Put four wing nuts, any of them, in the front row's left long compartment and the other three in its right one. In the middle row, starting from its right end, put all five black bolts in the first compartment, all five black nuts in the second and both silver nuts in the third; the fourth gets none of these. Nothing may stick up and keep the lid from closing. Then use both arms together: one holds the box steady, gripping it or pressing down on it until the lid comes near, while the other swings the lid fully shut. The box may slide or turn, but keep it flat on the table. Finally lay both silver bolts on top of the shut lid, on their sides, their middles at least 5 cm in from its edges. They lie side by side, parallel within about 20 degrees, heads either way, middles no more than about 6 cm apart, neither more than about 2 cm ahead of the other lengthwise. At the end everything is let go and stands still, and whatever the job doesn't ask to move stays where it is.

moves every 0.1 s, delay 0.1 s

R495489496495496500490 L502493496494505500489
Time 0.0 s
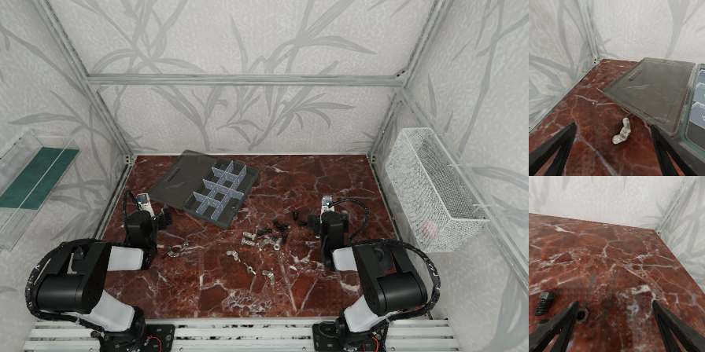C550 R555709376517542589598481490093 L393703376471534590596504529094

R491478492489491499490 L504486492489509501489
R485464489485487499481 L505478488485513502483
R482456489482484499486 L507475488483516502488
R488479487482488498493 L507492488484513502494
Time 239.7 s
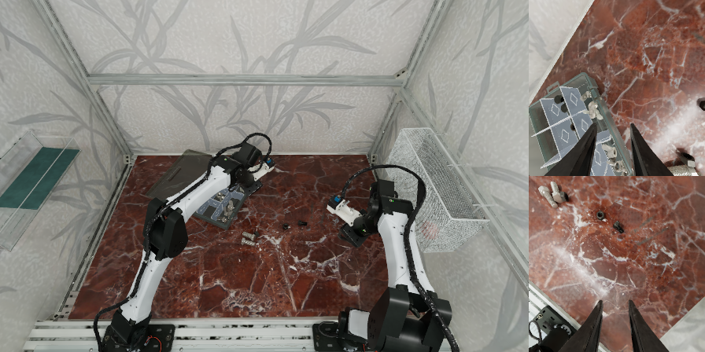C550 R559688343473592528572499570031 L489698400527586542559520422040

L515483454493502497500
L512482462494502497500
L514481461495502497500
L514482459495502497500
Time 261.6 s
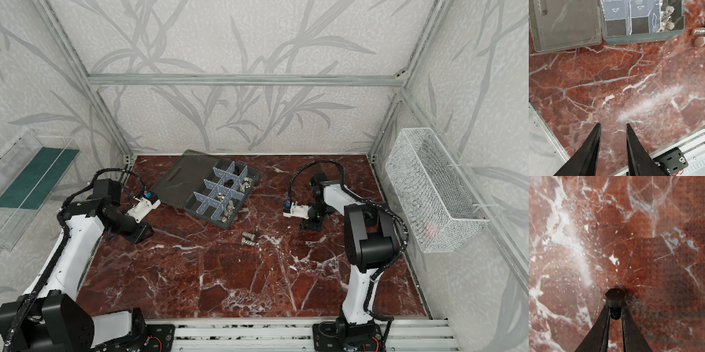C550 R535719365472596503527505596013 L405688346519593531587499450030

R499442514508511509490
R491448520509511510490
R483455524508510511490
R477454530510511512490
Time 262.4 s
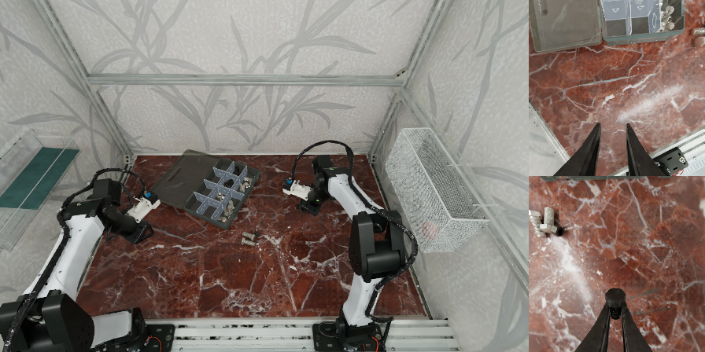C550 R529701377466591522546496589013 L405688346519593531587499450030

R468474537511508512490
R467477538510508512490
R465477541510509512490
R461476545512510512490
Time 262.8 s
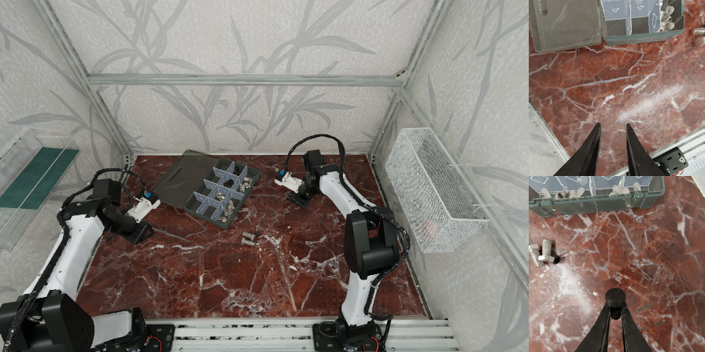C550 R521700385462588529553495585013 L405688346519593531587499450030

R467476540511509511490
R468476540511509511490
R468476543512511510490
R463475547513511511490
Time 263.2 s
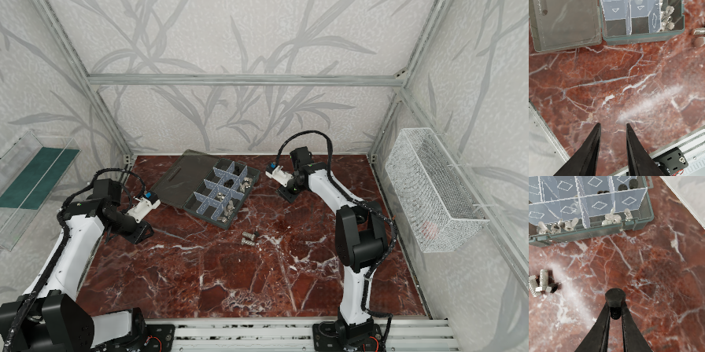C550 R511700393459584535560496580013 L405688346519593531587499450030

R468476541512509510490
R468475541512510510490
R467473543512511511490
R462472547513511511490
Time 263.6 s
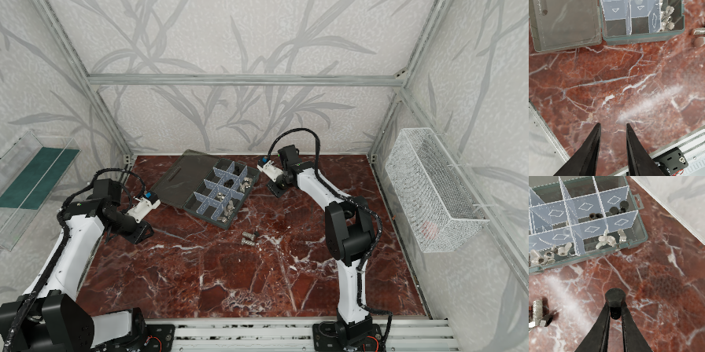C550 R501701400459581542567496574013 L405688346519593531587499450030

R469472539512508510490
R470473538512509510490
R469473540512510511490
R462471545514510512490
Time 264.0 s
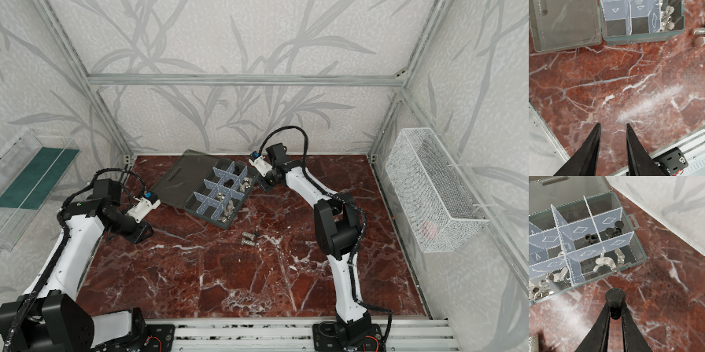C550 R492702408459577548574497568013 L405688346519593531587499450030

R469472537513507510490
R470474535512507510490
R470474538512508510490
R465474544514508511490
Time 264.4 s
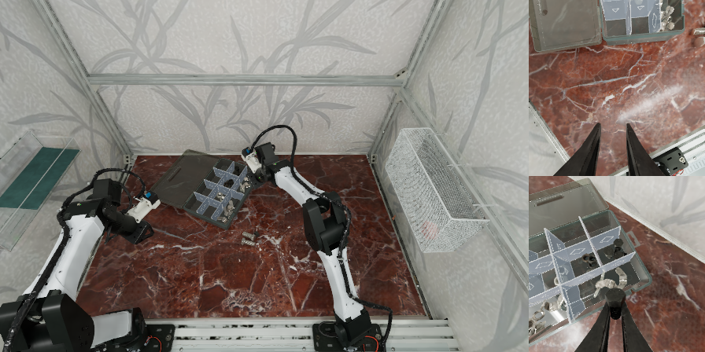C550 R483703416459574554578498562013 L405688346519593531587499450030

R462482543514507511490
R463487540513506511490
R471485535512505510490
R476485532512505510490
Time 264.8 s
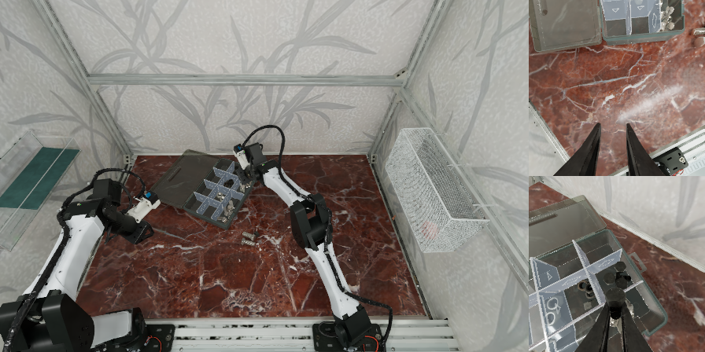C550 R472708425458568560581498558013 L405688346519593531587499450030

R479491528512504509490
R484506517507502505490
R491514507502501502490
R494503513503501503514 L510502506500494501500
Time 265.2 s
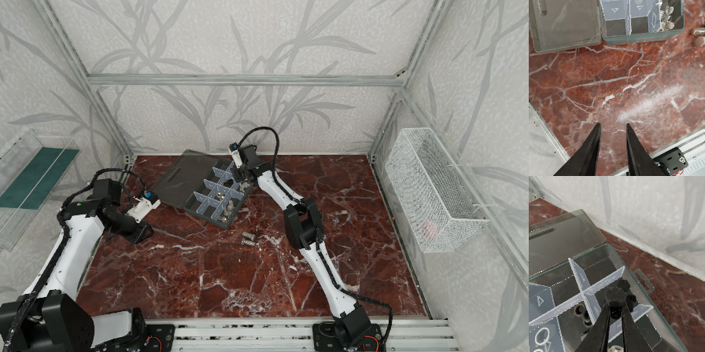C550 R467710430457563565583499556013 L405688346519593531587499450030

R491493521506501505506 L519504512500489501500
R497490510503500502500 L531506513499491501509
R507487493498499499500 L535507514498493501509
R515484479493498495500 L536508514498494501505
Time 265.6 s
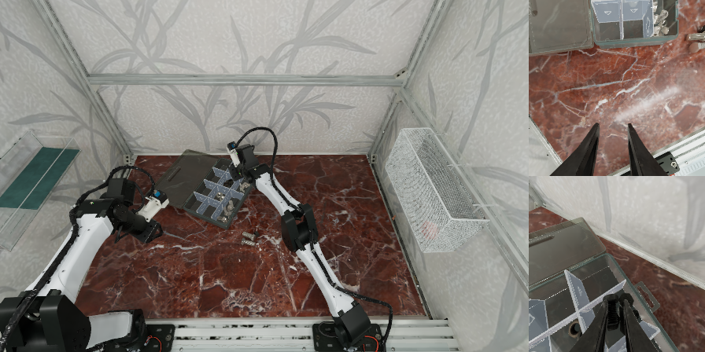C550 R465710433455559567583499556019 L415690348519594529588497452038

R514485481493498496500 L525505513500494501500
R512471489498497498505 L525502514501494501508
R511457494502496500505 L529501515501495501508
R512443495505495501500 L537502515500497501500
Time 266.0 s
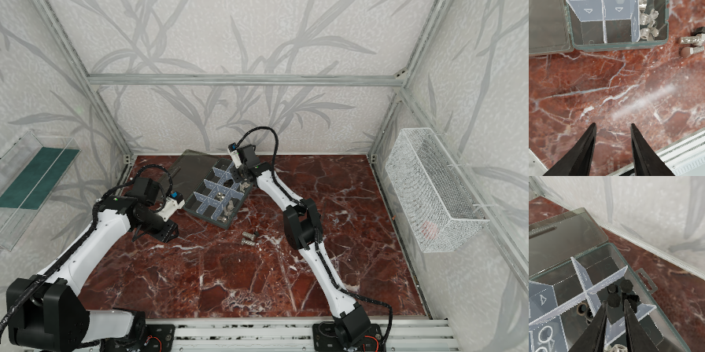C550 R468709428457565562582499557023 L424694348518596523588495452045

R509440497506495502500 L532499516
R516438491506495503506 L531497517502497500500
R525438486505496502506 L533497517502497501500
R533437480505496502500 L540499517501499501500
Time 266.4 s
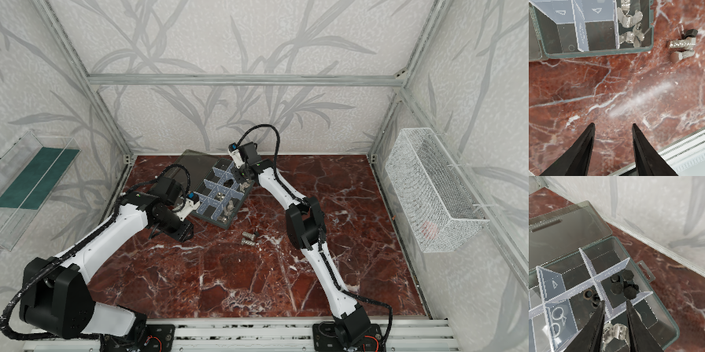C550 R472707421458572556580499560028 L435697350518597519587493451045

R525434490509497504500 L532499514
R524440489508497504506 L530500513501498500500
R524450487507496503506 L532499513500498501500
R528460480505496502500 L539500514499499501500
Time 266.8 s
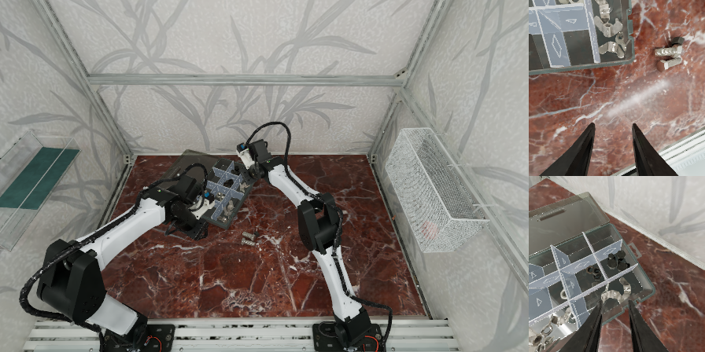C550 R481700414460574553579499561034 L446699352518597515585492449045

R524460486506496503500 L532500510
R524457487506496503500 L527501507499498502500
R524457486506496502500 L526501505498498502500
R528462478503496501500 L531502507498499502500
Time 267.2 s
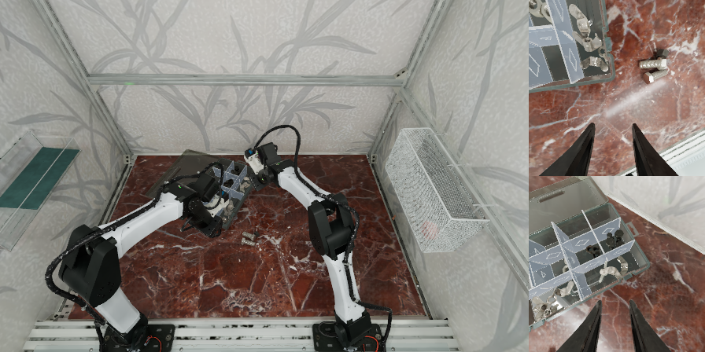C550 R490699406462578549578499563034 L456701354518598512584491447045

R523464482503496501500 L526502505498499502500
R524466481503496501500 L524502504498498502500
R526468479503495501500 L525501505498498502500
R531471473501495501500 L530501506498499501500
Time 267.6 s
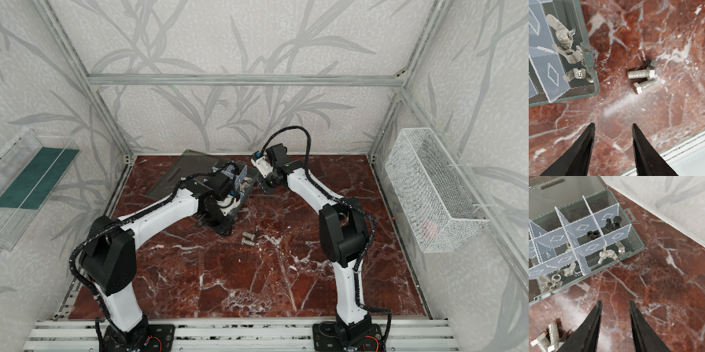C550 R498698397464581545577499564034 L464703356517598508584490447045

R525469480502496502500 L525501504
R524469480503496502500 L523502503
R525471477502495501500 L523501503499499501500
R529474471501495500500 L528501505499500500500
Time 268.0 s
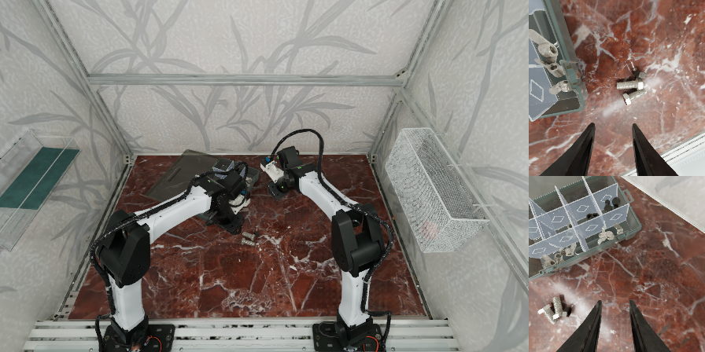C550 R507696389465584541576500565034 L472704358517598506583489446045

R525473478502495501500 L524501504
R525474477502495501500 L521503502
R525476475501495501500 L520504502499500500500
R529479470500495500500 L523504503
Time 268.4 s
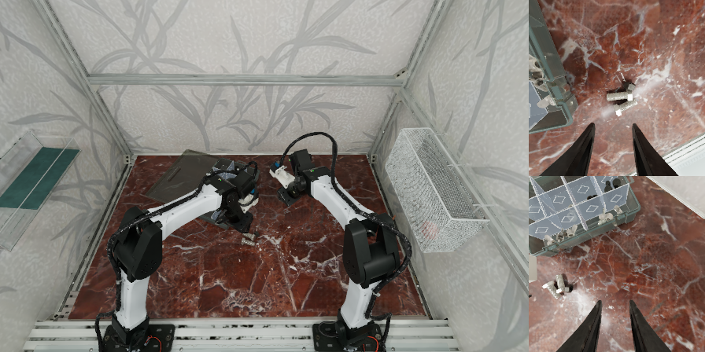C550 R516693381467587538575500567034 L478706360518598505582488445045

R524478476501495501500 L520504502
R523478475501495501500 L517504501
R524479473501494501500 L516505501
R529481468499494500500 L517506503500500500500
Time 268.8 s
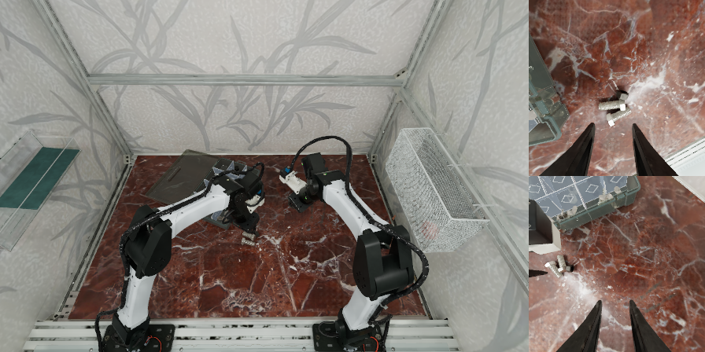C550 R525692373469589534573500568034 L483708360518598504582487444045

R523481474500495501500 L515505502
R523481474501495501500 L512506502
R525483471501495501500 L510506501
R530483468500496500500 L511506502
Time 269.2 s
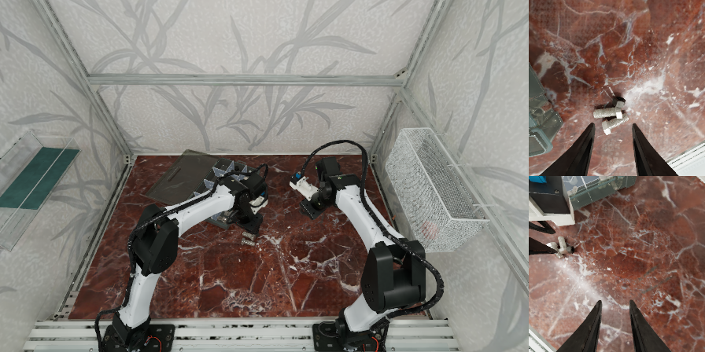C550 R534690364471591530572500569034 L485711361518598503582487444045

R524482475502496501500 L511505502
R523483475502496501500 L511503502
R525486473501496501500 L510500502
R530486470501497501500 L508499502
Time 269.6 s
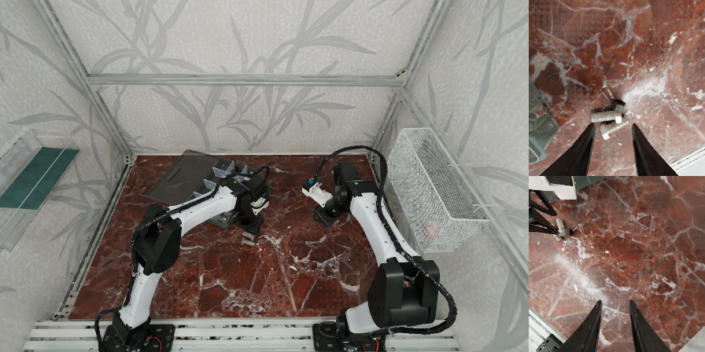C550 R544688357473592529573499569034 L486713361518598503581487443045

R519486478502496501500 L508499502
R516489479502496501500 L508499502
R514492481501496502500 L508499502
R516494480501497502500 L508499502
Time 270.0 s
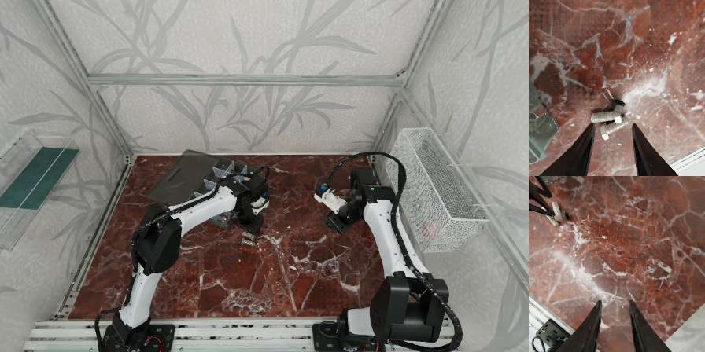C550 R552687350475593528573499569034 L486713361518598503581487443045

R515492483502498502500 L508499502
R507491487503497502500 L508499502
R503493490503497502500 L508499502
R502496491502497502500 L508499502
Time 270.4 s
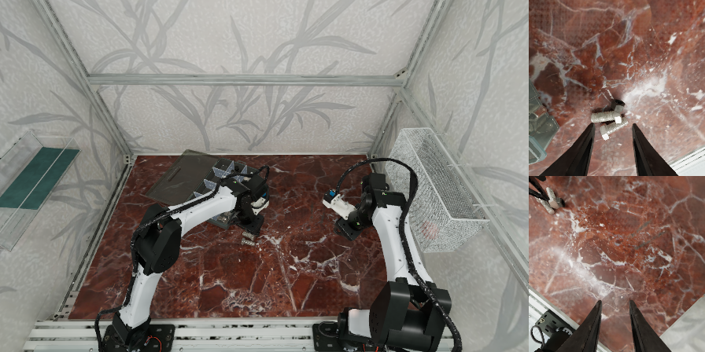C550 R557687347476593527573499569034 L486713361518598503582487444045

R502498492502498503500 L506499502
R503497493503498503500 L504499502
R502497494503498503500 L501499502
R502495495504498502500 L500499502
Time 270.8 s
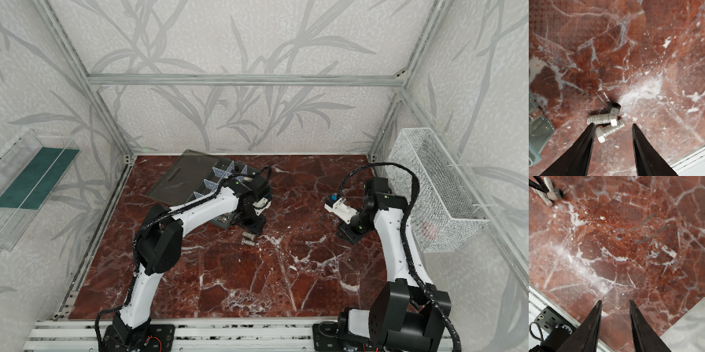C550 R559690344476594525573500569034 L488713361519598503582486444045

R501495497504498502500
R500493499504498502500
R499492500505499503500
R498491501505499503500
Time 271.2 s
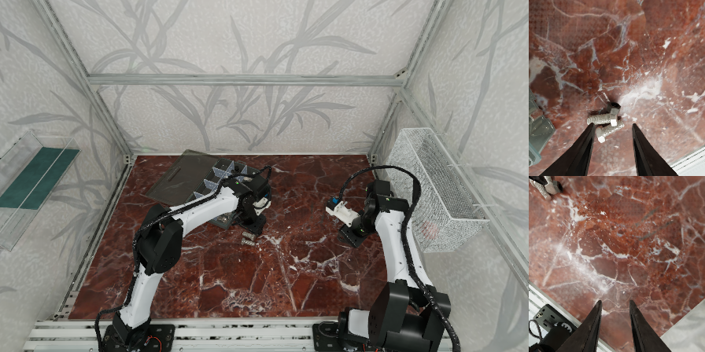C550 R560691343476594524572500569034 L488713361519598504582486444045

R498491501505499503500
R498490503505499503500
R498490503505499503500
R498490503505499503500
R498490503505499503500
R498490503505499503500
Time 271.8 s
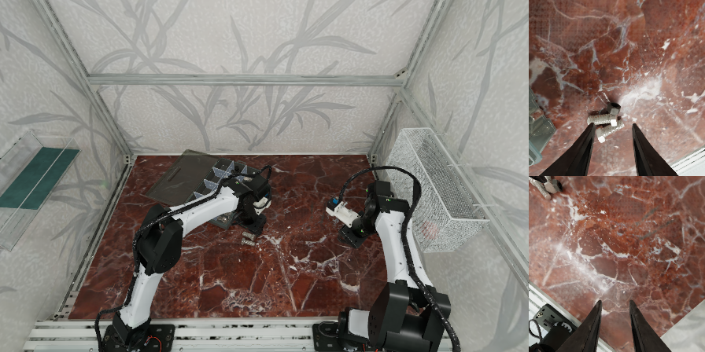C550 R560691343476594524572501569034 L488712361519598504582487444045

R498490502505499502500
R498492502504499501500
R499495502
R499497502
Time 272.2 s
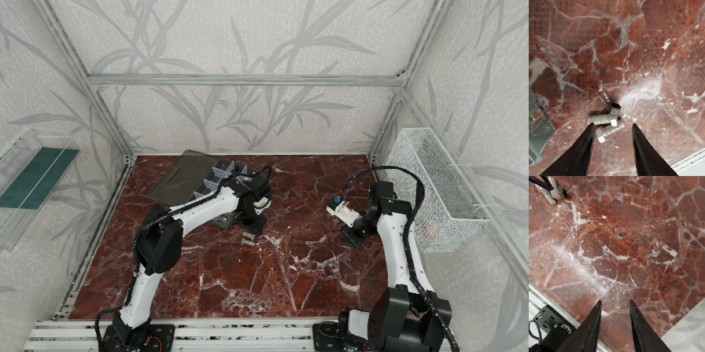C550 R559689343474593527572500570034 L488712361519598504582487444045

R500498502
R500498502
R500497502
R500497502
R500498502
R500498502
R500498502
R500498502
R500497502
R500498502
R500498502
R500498502
R500498502 L501505500500503501500
R500498502 L501510500500506501500
R500498502 L502515500500507501500
R500498502 L502516500500508501500
R500498501 L501512499500506500500
